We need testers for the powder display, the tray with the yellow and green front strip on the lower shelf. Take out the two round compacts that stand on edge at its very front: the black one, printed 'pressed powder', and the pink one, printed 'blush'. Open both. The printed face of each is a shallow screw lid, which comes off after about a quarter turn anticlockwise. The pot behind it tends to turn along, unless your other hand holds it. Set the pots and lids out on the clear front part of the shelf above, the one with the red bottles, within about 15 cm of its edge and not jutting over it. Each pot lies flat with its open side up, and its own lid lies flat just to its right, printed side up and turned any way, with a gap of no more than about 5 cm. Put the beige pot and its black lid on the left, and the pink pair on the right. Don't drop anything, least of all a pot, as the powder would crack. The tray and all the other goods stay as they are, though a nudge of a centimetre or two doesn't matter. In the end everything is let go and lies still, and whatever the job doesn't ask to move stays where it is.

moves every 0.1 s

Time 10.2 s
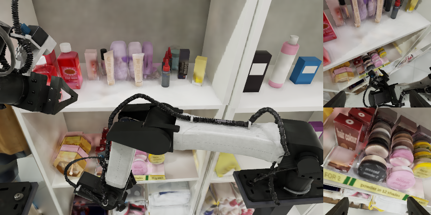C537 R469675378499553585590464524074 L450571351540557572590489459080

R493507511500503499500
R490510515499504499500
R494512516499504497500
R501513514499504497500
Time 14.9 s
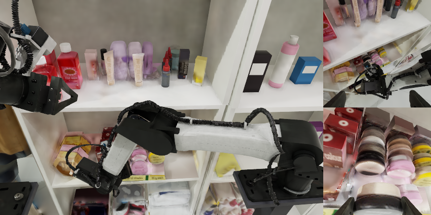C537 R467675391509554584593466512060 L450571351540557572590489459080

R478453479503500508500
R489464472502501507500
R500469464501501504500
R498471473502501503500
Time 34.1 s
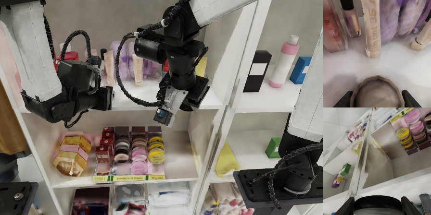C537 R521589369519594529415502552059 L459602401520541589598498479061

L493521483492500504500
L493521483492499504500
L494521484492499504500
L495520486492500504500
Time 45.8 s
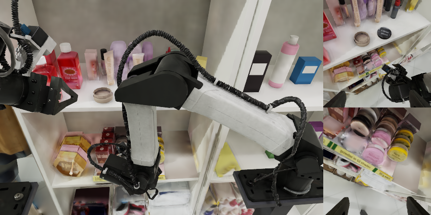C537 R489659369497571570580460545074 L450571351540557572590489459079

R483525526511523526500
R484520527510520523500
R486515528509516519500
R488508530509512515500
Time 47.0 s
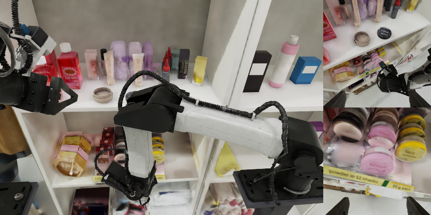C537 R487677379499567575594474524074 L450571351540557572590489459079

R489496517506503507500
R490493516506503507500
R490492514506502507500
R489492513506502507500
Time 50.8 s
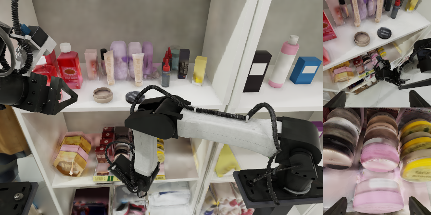C537 R485685395498560580598485514079 L450571351540557572590489459079

hold
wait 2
R500500500500500500495
R500500500500500500495
R500500500500500500494
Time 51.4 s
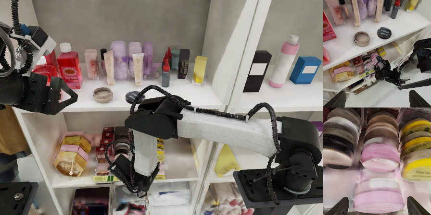C537 R485685395497560580598485514074 L450571351540557572590489459079

R500500500500500500494
R500500500500500500494
R500500500500500500494
R500500500500500500494
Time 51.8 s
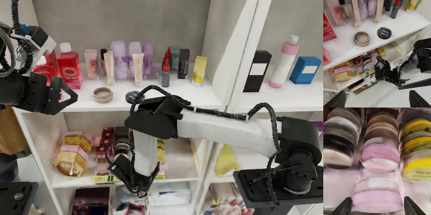C537 R485685395497560580598486514066 L450571351540557572590489459080

R500500500500500500494
R500500500500500500495
R500500500500500500495
R498496501500500500507
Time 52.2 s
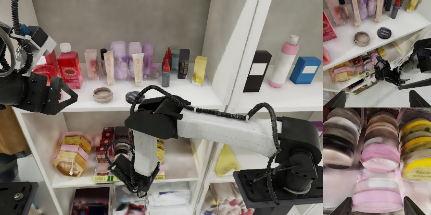C537 R485685395497560580598486514066 L450571351540557572590489459080

R495492502
R493484503
R492476503
R492465501
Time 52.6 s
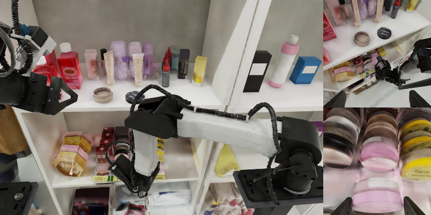C537 R486685394498560580598485514066 L450571351540557572590489459080

R490454500
R486445494
R485441488502501503500
R487453487502501503500
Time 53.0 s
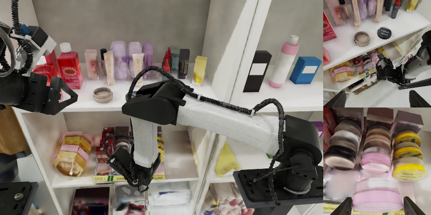C537 R486675393498561579598484515066 L450571351540557572590489459080

R493463477
R501471470501503500500
R508471463500503499500
R504471474502504500500
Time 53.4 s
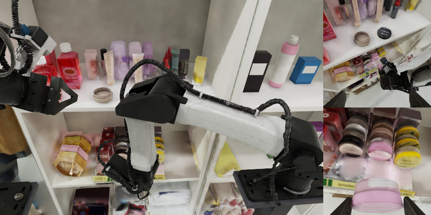C537 R485670382495563577597485518066 L450571351540557572590489459080

R505463479499503502500 L508500497503502501500
R507457480494503504500 L517500493506503502500
R509455477491501504500 L520500492508502502500
R506455476485499507500 L522498495511498502500
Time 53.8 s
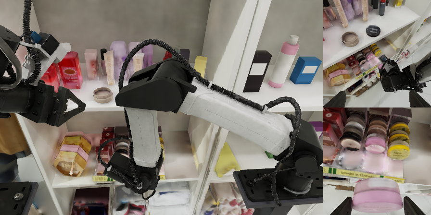C537 R489661374494569573598489519066 L456572346545556569586494449080

R506456473480497508500 L523496498514496501500
R510456473477496507500 L527494497516496500500
R510456474475495508500 L528491498518495498500
R511457475474495508500 L529488498518495496500
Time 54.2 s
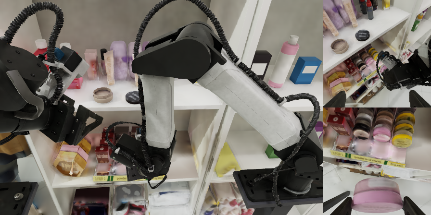C537 R492648366484581556597502525066 L467574341547550573581507443080

R516459475473494506500 L530487497518495495500
R516459474472493505500 L531487496518496494500
R517459473471491504500 L533487495518497494500
R518458473471490504500 L533486494517498494500
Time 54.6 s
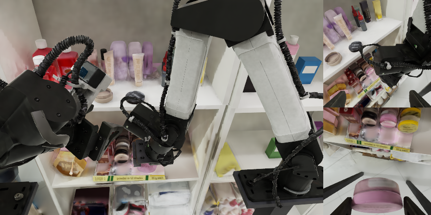C537 R495634362474591534595518525066 L477575337548540578579518442080

R521458472471489504500 L533486493517499495500
R519472474478490501500 L523484496513499495500
R520472472478489501500 L525483495513499495500
R522469472476489501500 L529483493514500496500
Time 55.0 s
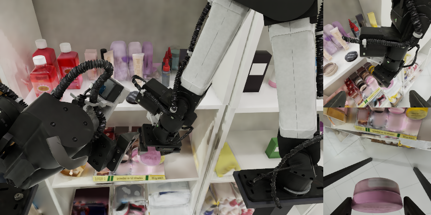C537 R498624360467594513592528526066 L485575334550530581578526442080

R519472475479490501500 L525487494512500498500
R518464479479491502500 L528486495512501497500
R516460477476490503500 L533484497512501495500
R511463480480491504500 L529488497510501496500
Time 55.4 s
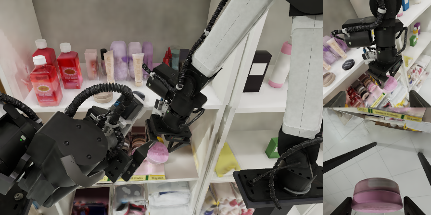C537 R502616358465594494590535524066 L492577332552523582574536443080

R510456483479491506500 L529492503508501496500
R511452480477490506500 L528494509507500494500
R511457480479490505500 L525496510506500495500
R512453480479491506500 L522500514504500495500
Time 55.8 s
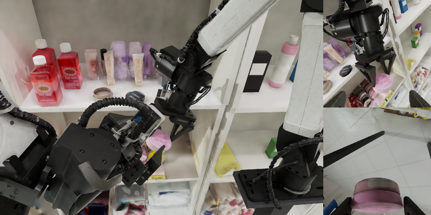C537 R504607359461590480588543522066 L497579333552518583573541445080

R513454476478491506500 L521499515501502493500
R512454476478491506500 L520503515500502494500
R509462479483493505500 L517501510500503495500
R509465477484493505500 L517500507500503495500
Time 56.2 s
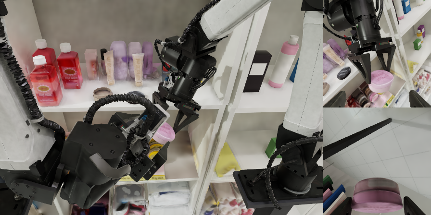C537 R506598358459584465584550521066 L500582338552515584575540447080

R510468477484494504500 L516500507500503495500
R509468480485496504500 L515502508500502497500
R507470482486496504500 L513503508500502497500
R507474481486497503500 L513502507500502497500
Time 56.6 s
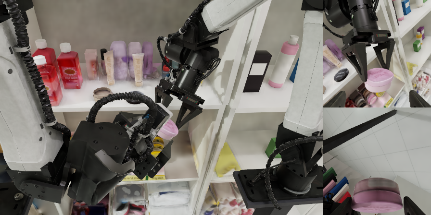C537 R507593357458581458583553520066 L502583340552515584575539447080

R507475482486497503500 L512503506500502498500
R507477482486498502500 L512502506500502498500
R507478482486498502500 L511502506500503498500
R506479482487498502500 L511502506
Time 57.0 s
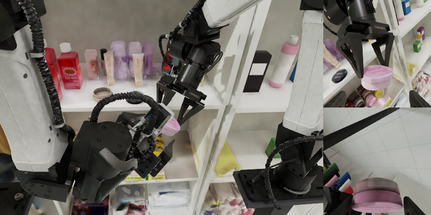C537 R508589356458578453581555519066 L503584342552514584575538446080

R505482483488498502500 L510502504
R504484484490499501500 L509501502
R504486484491499501500 L509500501
R503486485491500501500 L508500502
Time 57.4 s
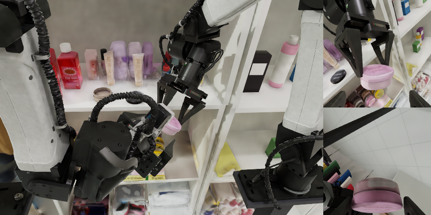C537 R508589356458577451581556519066 L503584342553514584575538446080

R503486485491500501500 L508500502
R503486486491500501500 L508500502
R503487487492500501500 L507500501
R503490490494500500500 L504500501
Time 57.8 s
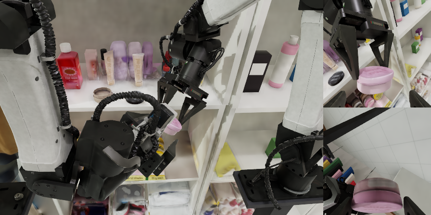C537 R508587354458574448580558517066 L505584343554514583575537445080

R503493493496500500500 L502500500
R502495496
R501497499
R501498500
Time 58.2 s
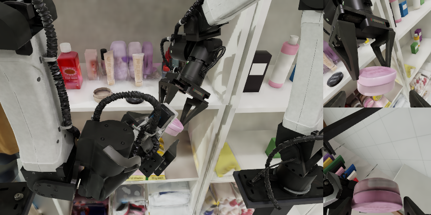C537 R509586352458572444580558514066 L505584342555514583575537445080

hold
hold
hold
hold
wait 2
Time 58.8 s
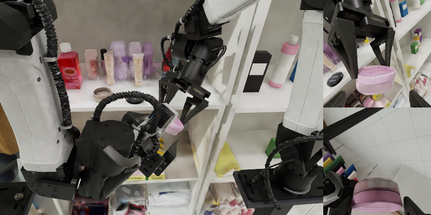C537 R509585352457572445580558514066 L505584342555514583575537445080

hold
hold
L502503507
L503506512
L503506513
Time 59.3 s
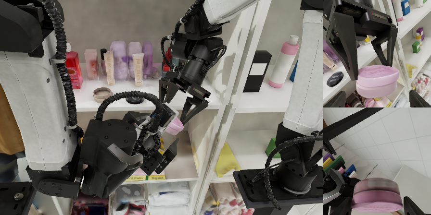C537 R509585352457572445580558514066 L505586345553514584575538446080

L505505510
L506502507
L507502506
L505501504
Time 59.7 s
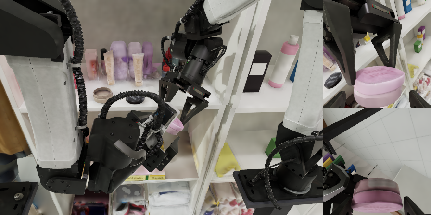C537 R509585352457572445580558514066 L506588348553515584575538446080

L505501504
L505501505
L505502506
L504502505
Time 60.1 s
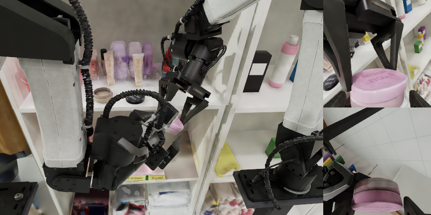C537 R509585352457572445580558514066 L507589350553514583575537446080

L503500502
L503499500
L502498499
L502498499
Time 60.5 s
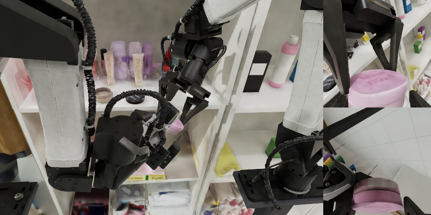C537 R509585352457572445580558514066 L508589351554514583575537445080

hold
hold
hold
hold
hold
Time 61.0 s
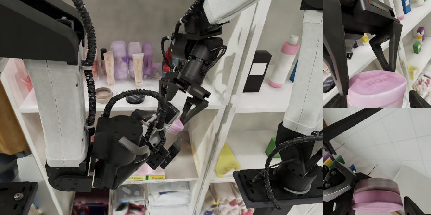C537 R509585352457572445580558514066 L508589351554514583575537445080

hold
L500500500500500500495
L500500500500500500495
L499500501500499500492
L500500500500500500492
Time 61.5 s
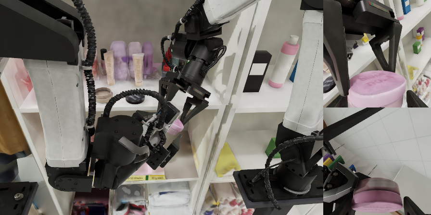C537 R509585352458572445580558515066 L508589351554514583575537445071

L500500500500500500492
L499500500500499500492
L500500500500499500492
L500500500500500500492
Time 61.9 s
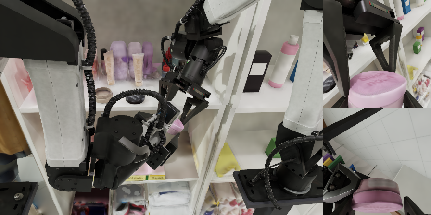C537 R509585352458572445580558515066 L508589351554514583575537445063

L500500500500500500495
L500500500500500500495
R499499500505494502500 L500500500500500500506
R498499500509487503500
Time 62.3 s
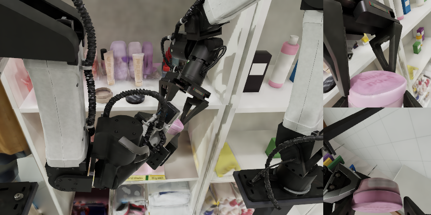C537 R509585352458572445580558515066 L508589351554514583575537445063

R498498500513481505500
R498498502517477506500
R498497502519474507500
R498496501519473507500
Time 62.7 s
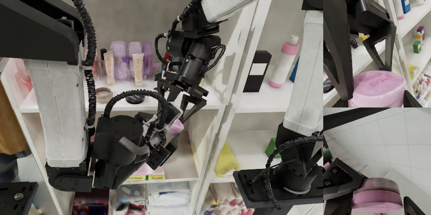C537 R509585352463576447572560536066 L508589351554514583574538445063

R498496501519472507500
R498496501519472506500
R498496501518474506500
R498495501518474506500
